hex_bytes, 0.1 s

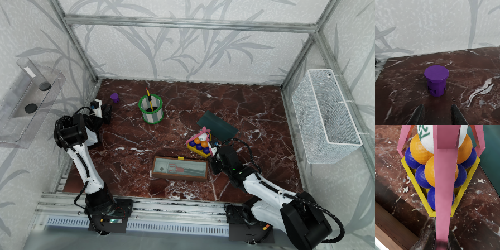R 123 917 372, -35 71 62, 87 0 49, 9. L -434 928 671, 29 9 95, 96 0 -29, 30. Camera 972, 0 86 51, 100 0 0

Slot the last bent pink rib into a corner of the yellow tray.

7FD8047FC800800800FFF800800800800800800ACC
